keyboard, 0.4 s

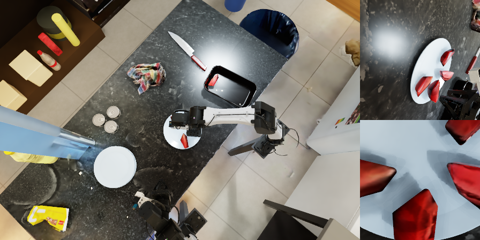R 67 1070 204, 1 100 0, 8 0 100, 43. L -77 980 -47, -6 65 76, -7 -76 64, 19. Camera 1143, 0 97 23, 100 0 0

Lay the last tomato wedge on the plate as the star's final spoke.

R> d23 r2 w50 q10
